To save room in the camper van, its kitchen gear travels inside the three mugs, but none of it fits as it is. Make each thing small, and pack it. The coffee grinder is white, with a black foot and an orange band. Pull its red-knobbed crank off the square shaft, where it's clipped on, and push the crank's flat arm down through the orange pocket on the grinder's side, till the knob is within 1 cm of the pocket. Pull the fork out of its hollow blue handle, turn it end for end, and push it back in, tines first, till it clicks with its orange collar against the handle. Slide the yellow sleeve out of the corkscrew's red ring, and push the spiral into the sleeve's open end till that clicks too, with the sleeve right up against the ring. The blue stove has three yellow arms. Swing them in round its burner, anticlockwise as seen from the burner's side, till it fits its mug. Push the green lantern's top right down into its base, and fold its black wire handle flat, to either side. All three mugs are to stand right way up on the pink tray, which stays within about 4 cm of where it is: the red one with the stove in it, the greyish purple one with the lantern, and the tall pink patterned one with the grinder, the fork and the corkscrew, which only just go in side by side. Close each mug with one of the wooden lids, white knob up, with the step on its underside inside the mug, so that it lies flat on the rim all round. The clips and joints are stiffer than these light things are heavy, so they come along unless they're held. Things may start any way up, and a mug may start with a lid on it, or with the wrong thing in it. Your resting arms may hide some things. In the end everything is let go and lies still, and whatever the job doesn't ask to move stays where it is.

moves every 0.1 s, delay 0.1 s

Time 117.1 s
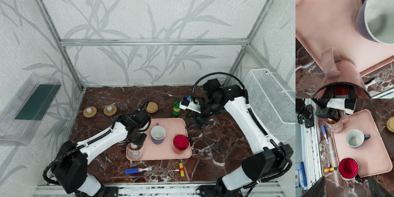C550 R548657344440580498523520595067 L488694339509598520587502452018

L502504500
L502504500
L502504500
L502504500
L502503500
L501503500
L501502499
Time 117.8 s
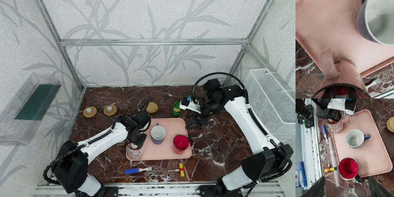C550 R548657344440580498523520595067 L488695339509598520587502452018

hold
hold
hold
L499500499499500500514
L499500499499500500508
L500500499499500500507
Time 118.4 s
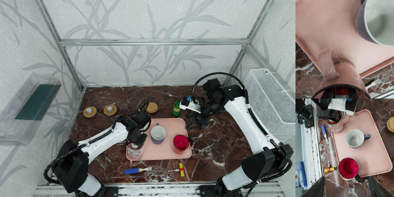C550 R548657344440580498523520595067 L488695339510598519587501451023

hold
L500499504
L500499504
L501499504
L499493500501500501500
L497487497
L495481494500500502500
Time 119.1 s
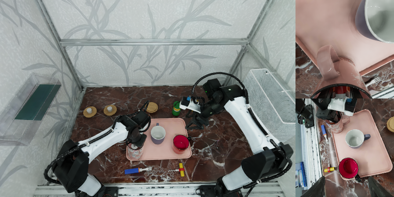C550 R548657344440580498523520595067 L488696338509598517587500451026

L495475494
L498460495
L499448497504500498500
L499441497505499497500
L496443493504499498500
